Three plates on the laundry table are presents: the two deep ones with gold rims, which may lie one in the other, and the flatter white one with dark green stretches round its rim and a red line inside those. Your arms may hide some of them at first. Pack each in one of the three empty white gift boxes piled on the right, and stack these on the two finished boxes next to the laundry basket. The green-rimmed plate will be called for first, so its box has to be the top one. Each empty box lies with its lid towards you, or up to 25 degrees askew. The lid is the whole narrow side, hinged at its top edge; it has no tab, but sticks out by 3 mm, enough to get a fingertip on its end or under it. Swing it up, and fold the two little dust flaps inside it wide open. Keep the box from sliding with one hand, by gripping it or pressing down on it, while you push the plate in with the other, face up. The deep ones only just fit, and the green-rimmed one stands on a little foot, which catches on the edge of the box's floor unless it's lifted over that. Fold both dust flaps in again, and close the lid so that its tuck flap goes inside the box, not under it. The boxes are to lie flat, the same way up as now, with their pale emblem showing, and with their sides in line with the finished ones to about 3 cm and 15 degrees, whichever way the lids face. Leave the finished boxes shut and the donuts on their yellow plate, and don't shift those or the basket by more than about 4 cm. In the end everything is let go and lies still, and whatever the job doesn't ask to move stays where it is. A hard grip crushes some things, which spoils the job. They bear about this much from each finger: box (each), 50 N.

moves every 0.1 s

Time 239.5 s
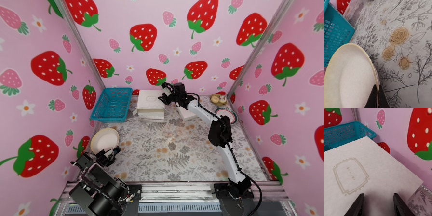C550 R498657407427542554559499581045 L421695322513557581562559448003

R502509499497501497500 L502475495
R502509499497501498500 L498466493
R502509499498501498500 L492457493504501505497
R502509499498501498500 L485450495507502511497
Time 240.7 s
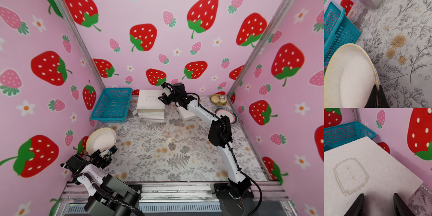C550 R498657407427542554559499581045 L421683317513559580561559447003

R503510498497501497500 L496490505505502505497
R503510498497501497500 L498495503503501503497
R502509499497501498500 L498498501
R502509499498501498500 L498499500
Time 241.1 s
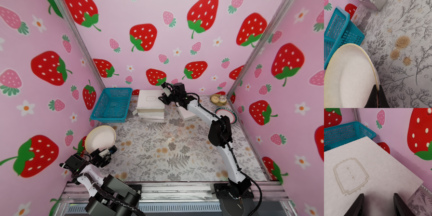C550 R498657407427542554559499581045 L420681318513556582559562448003

R502509499498501498500
R502509499498501498500
R503510498497501497500
R503510498497501497500
R503510498497501497500 L515500498497502499497
R502509499497501498500 L530499496495506499497
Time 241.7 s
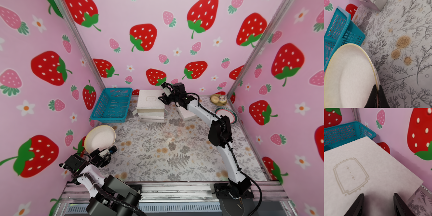C550 R498657407427542554559499581045 L421680318512555582557564448003

R502509499498501498500 L543499493493508498497
R502509499498501498500 L539506490491506495497
R502509499498501498500 L539509489490505495497
R502510498497501497500 L540510490489505497497
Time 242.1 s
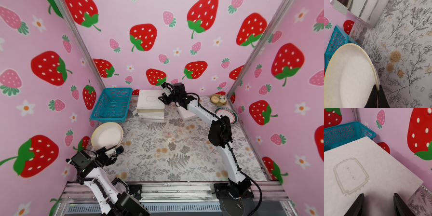C550 R498657407427542554559499581045 L433675319520555581548566442003

R503510498497501497500 L541509491490505499497
R503510498497501497500 L541507492491505498497
R502509499498501498500 L538510493490503497497
R502509499498501498500 L537510494490503496497
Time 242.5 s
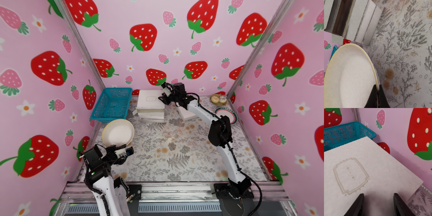C550 R498657407427542554559499581045 L450670318532555578536569437003

R502509499498501498500 L525512495490500497497
R503510498497501497500 L521511497490498498497
R503510498497501497500 L522508499490498500497
R503510498497501497500 L529503501492501501497
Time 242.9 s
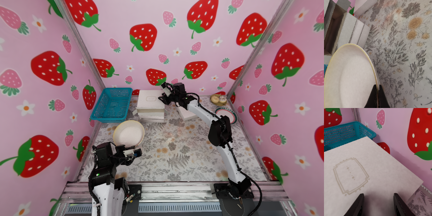C550 R498657407427542554559499581045 L463671315544559568529562427003

R502509499497501498500 L518500504495498502497
R502509499498501498500 L514493510499495503497
R502509499498501498500 L515487516501495504497
R502509499498501498500 L525483517503498504497
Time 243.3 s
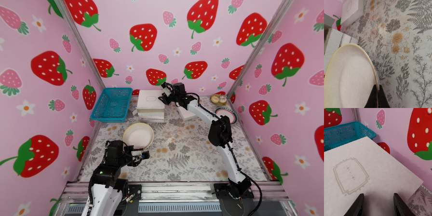C550 R498657407427542554559499581045 L475671312552563557520556420003

R503510498497501497500 L516484519504496504497
R503510498497501497500 L516483521505494503497
R503510498497501497500 L518481523506495503497
R502509499497501498500 L525480522506498503497
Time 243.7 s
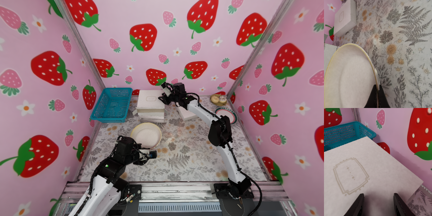C550 R498657407427542554559499581045 L485669312555567550512553416003

R502509499498501498500 L523480522507498501497
R502509499498501498500 L510483531508494500497
R502509499497501498500 L500486536509491500497
R503510498497501497500 L497486538510491500497
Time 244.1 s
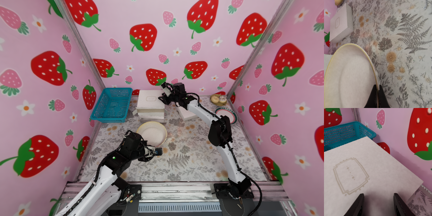C550 R498657407427542554559499581045 L490668316556568546509551414003

R503510498497501497500 L497486531510493500497
R502509499497501498500 L497487528510494500497
R502509499498501498500 L497488526509495501497
R502509499498501498500 L496489526509495501497
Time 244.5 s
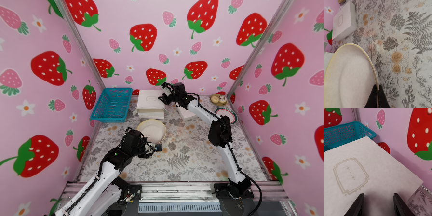C550 R498657407427542554559499581045 L490668320556568548511551415003

R502509499497501498500 L496490526509495502497
R503510498497501497500 L496490525509495502497
R503510498497501497500 L496490525508495502497
R502509499497501498500 L496490524508495502497
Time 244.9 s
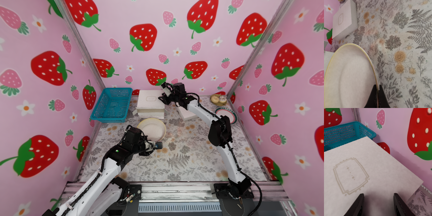C550 R498657407427542554559499581045 L490669322555568548511551415003

R502509499498501498500 L496489521509495501497
R502509499498501498500 L496489518509495501497
R502509499497501498500 L496489516509496501497
R503510498497501497500 L496490516508495502497
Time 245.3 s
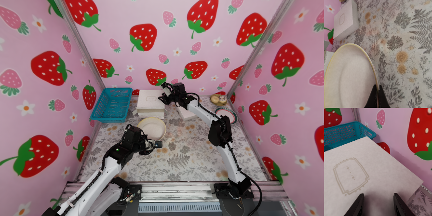C550 R498657407427542554559499581045 L490668324555568548511552415003

R503510498497501497500 L496491515508495502497
R502509499498501498500 L496492514507495502497
R502509499498501498500 L496493512506496502497
R502509499497501498500 L497496508504497502497
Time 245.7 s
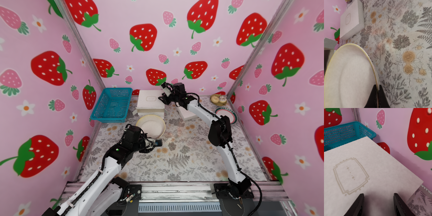C550 R498657407427542554559499581045 L489666327553565554513556418003

R503510498497501497500 L498498505502498501497
R503510498497501497500 L499501502
R502509499497501498500 L499502500
R502509499498501498500
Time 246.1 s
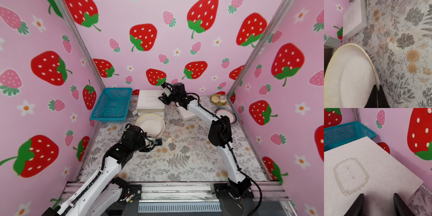C550 R498657407427542554559499581045 L489666328552565556514558420003

R502509499498501498500
R502509499498501498500 L500501498
R503510498497501497500 L500501498
R503511498497501497500 L501501498
R503510498497501497500 L501501498
R502509499497501497500
R502509499497501498500
R502509499498501498500
R502509499498501498500 L500499504501501500497
R502509499498501498500 L501498510502502499497
R503510498497501497500 L502499514502502499497
R503510498497501497500 L502497517503501499497
R503510498497501497500 L502494518505501499497
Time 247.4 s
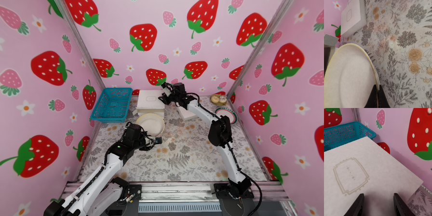C550 R498657407427542554559499581045 L488668331551566555513557419003

R502509499497501498500 L502492519505502499497
R502509499498501498500 L502493519505502499497
R502509499498501498500 L502494518504502499497
R502509499498501498500 L502495514504502499497
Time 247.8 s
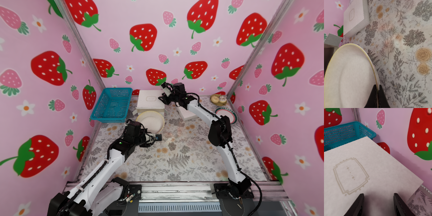C550 R498657407427542554559499581045 L488668335551565556513558420003

R503510498497501497500 L501492510503501499497
R503510498497501497500 L501490507502501499497
R503510498497501497500 L501487506
R502509499497501498500 L501486505
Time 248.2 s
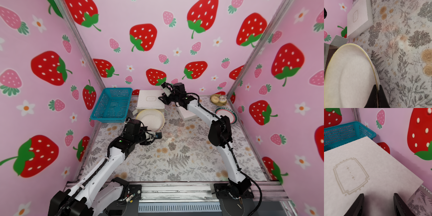C550 R498657407427542554559499581045 L488665338552563558513560422003

R502509499498501498500 L501492502
R502509499498501498500 L500498500
R502509499498501498500
R503510498497501497500
R503511498497501497500
R503510498497501497500
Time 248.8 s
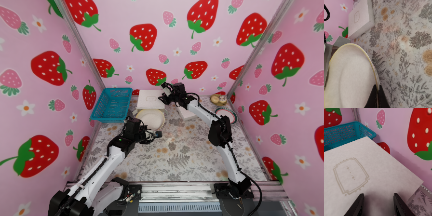C550 R498657407427542554559499581045 L488664338552564557513560421003

R503509499497501497500
R502509499497501498500
R502509499498501498500
R502509499498501498500
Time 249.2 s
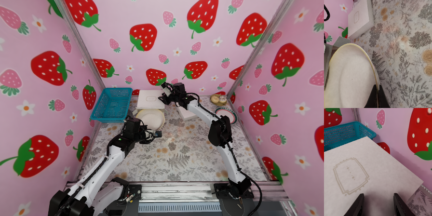C550 R498657407427542554559499581045 L488664338552564557513560421003

R502509499498501498500
R503510498497501497500
R503511498497501497500
R503510498497501497500 L500499501499500500497
R503509499497501497500 L499499503497501500497
R502509499498501498500 L499498508
R502509499498501498500 L499498511499500500497
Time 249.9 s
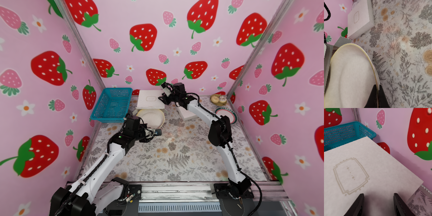C550 R498657407427542554559499581045 L488663340553565555513558420003

R502509499498501498500 L500499511
R503510498497501497500 L501500510
R503510498497501497500 L501499512
R503510498497501497500 L500499514
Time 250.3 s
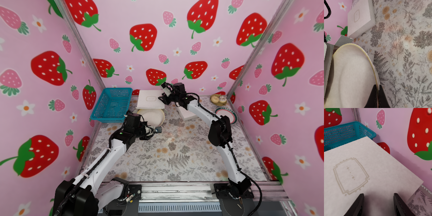C550 R498657407427542554559499581045 L488663343552566554512557419003

R502509499497501498500 L500500516
R502509499498501498500 L500502516
R502509499498501498500 L501504516
R503509499498501498500 L501506516
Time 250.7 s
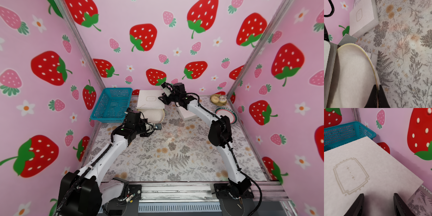C550 R498657407427542554559499581045 L488663348553565555512558420003

R503510498497501497500 L500506517
R503510498497501497500 L499507517
R503510498497501497500 L499507517498500500497
R502509499497501498500 L499507518
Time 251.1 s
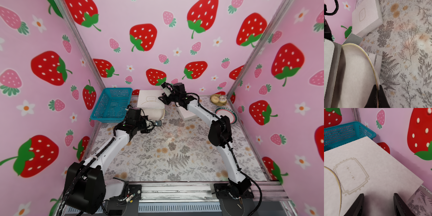C550 R498657407427542554559499581045 L488663355554564555512559420003

R502509499498501498500 L498507517
R502509499498501498500 L498507514
R503509498497501498500 L498507511497499501497
R503510498497501497500 L498507506497499501497
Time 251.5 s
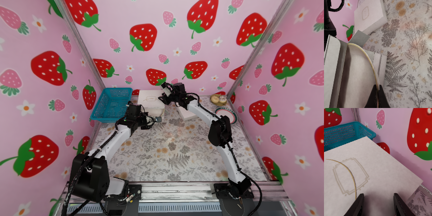C550 R498657407427542554559499581045 L488663360554564555512558420003

R503510498497501497500 L499507504
R502509498497501498500 L498507505
R502509498497501498500 L498507508
R502509498497501498500 L498507510
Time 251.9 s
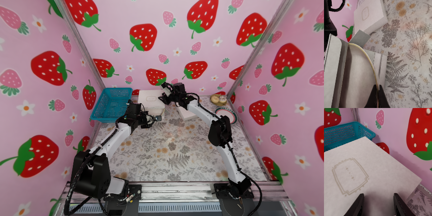C550 R498657407427542555559498580045 L488663362554564554512558419003

R502509497497500498500 L498507510
R502509498497500498500 L497507505
R502509498497500498500 L497508502
R502509498497500498500 L497507500
